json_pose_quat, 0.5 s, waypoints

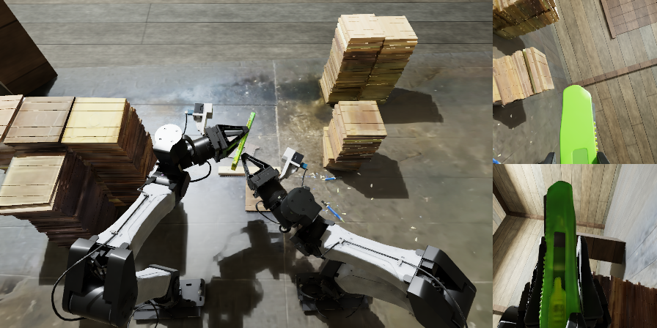R 261 -1 299, 83 54 17, 20 1 -98, 0. L 321 2 322, 39 -92 3, -28 -9 96, 30. Camera -117 9 875, 53 -2 -85, -5 -100 -1
{"right": {"position": [0.261, -0.001, 0.299], "rotation": [0.654, -0.580, 0.279, -0.397], "gripper": 0.000}, "left": {"position": [0.321, 0.002, 0.322], "rotation": [0.674, 0.697, 0.034, 0.244], "gripper": 0.030}}

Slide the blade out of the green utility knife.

{"right": {"position": [0.263, 0.004, 0.308], "rotation": [0.673, -0.574, 0.263, -0.385]}, "left": {"position": [0.326, 0.017, 0.318], "rotation": [0.669, 0.701, 0.049, 0.243], "gripper": 0.000}}
